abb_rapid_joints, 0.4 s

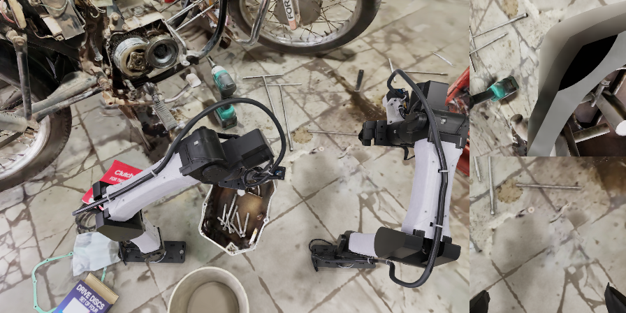R joints -13 76 99 -84 -6 -10, 274 -353 318, 49 0 -87, -1 -100 -1, 92. L joints -70 93 117 -92 -19 34, 164 29 332, 45 -23 -86, -87 10 -48, 5. Camera -160 38 960, 49 2 -87, 3 -100 0
T_ROB_R: MoveAbsJ [-12.9,76.5,99.0,-84.3,-5.8,-10.4], vmax, fine, tool0;
T_ROB_R: g_MoveTo 91.8;
T_ROB_L: MoveAbsJ [-69.9,92.7,116.9,-91.6,-19.5,33.7], vmax, fine, tool0;
T_ROB_L: g_MoveTo 5.2;

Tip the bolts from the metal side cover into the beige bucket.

T_ROB_L: MoveAbsJ [-79.0,88.9,123.2,-89.7,-26.2,47.5], vmax, fine, tool0;
T_ROB_L: g_MoveTo 0.0;
